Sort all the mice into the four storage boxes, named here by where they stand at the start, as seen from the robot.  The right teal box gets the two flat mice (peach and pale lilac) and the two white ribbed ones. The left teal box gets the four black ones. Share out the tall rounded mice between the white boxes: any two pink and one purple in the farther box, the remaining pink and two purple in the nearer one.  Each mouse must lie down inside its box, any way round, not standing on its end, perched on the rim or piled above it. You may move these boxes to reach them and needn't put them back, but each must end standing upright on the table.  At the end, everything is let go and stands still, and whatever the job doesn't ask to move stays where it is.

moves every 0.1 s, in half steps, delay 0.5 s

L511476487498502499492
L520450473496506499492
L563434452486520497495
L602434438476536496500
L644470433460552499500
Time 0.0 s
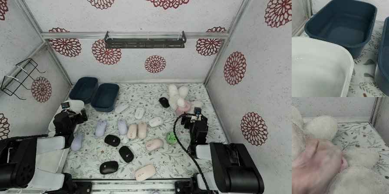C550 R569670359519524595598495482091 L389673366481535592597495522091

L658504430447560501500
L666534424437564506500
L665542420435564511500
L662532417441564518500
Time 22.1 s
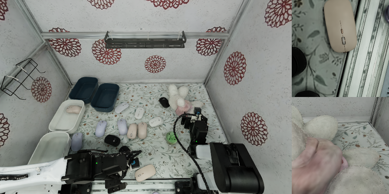C550 R569670359519524595598495482091 L477671278540591508526497403081

L517480519509494486500
L513484517508494488500
L511484517508496490500
L510484514508496490500
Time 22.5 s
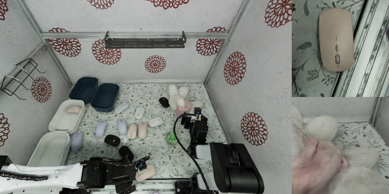C550 R569670359519524595598495482091 L482677279543590512534496406081

L510486514510496491500
L508486513510496491500
L509486516510496491500
L507486515507496492500
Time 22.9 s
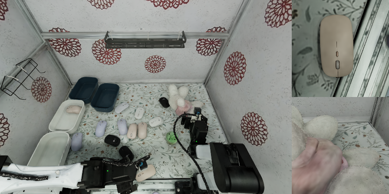C550 R569670359519524595598495482091 L483676279544589513535496406082

L507486515507496492500
L508486513507496492500
L508486513507496492500
L508486513507496492500
L508486513507496492500
L508486513507498492500
L508486513507498492500
L508486513507498492500
L509486511507498492500
L509486511507498492500
L507488511507496492500
L506488513507496492500
L506488513507498492500
L504488512506498494500
L505488510506498494500
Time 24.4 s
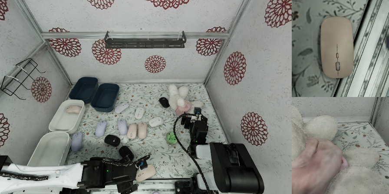C550 R569670359519524595598495482091 L484676279545588513535496407082

L522508516506496494500
L540528525506496494500
L555548530506494494500
L560556536506494494500
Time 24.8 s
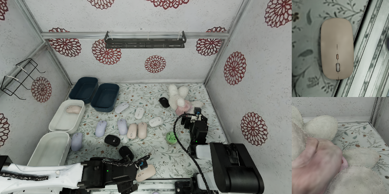C550 R569670359519524595598495482091 L484676279545588514535496407082

L549532530508494490500
L543524528508496488500
L536520523509496486500
L532528524508496488500
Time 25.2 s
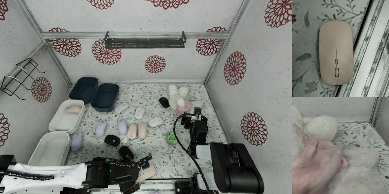C550 R569670359519524595598495482091 L487681280544589514536496407082

L524528521507498492500
L522520522507498492500
L521512520508498490500
L517510519507498492500
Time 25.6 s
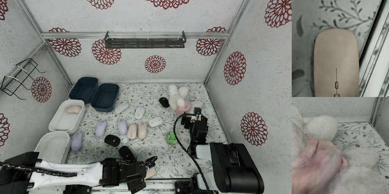C550 R569670359519524595598495482091 L493689282544589514537496407082

L513510517508498494500
L513510517508498494500
L511510517508498494500
L511510517508498494500
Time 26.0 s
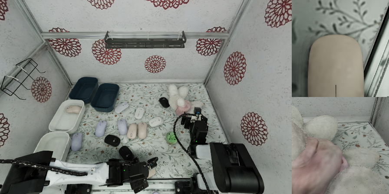C550 R569670359519524595598495482091 L495694283545588515538496408082

L509506516508498496500
L507500515506500496500
L506494515506500496500
L506492515506500494500
